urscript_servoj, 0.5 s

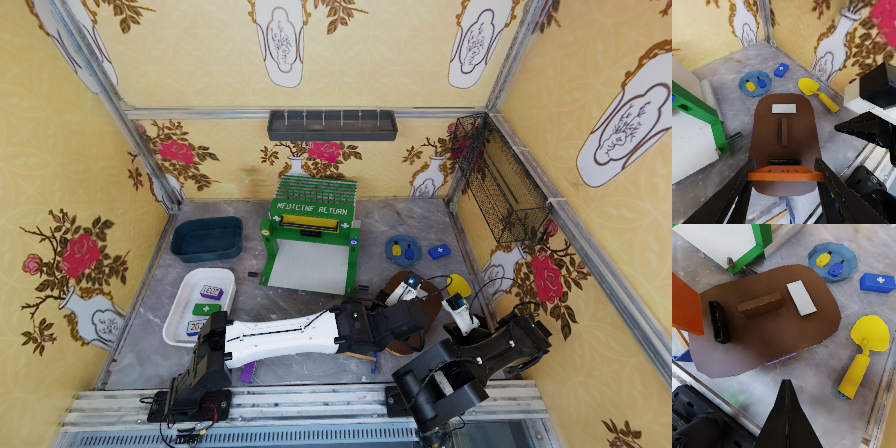R joints -67 62 41 -76 -41 -101, 149 -375 121, 57 34 -75, 52 -86 0, 0. L joints -81 122 115 -39 -31 -28, 171 -238 217, 60 -50 -62, -65 -76 -1, 60. Camera -130 -64 895, 64 -2 -77, -2 -100 1
servoj([-1.1765, 1.0882, 0.7146, -1.3248, -0.7153, -1.7692]) # right
rq_move(255) # right
servoj([-1.4220, 2.1307, 2.0048, -0.6835, -0.5381, -0.4949]) # left
rq_move(90) # left

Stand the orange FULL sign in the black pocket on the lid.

servoj([-1.4152, 2.1388, 1.9933, -0.6705, -0.5453, -0.5117]) # left
rq_move(119) # left
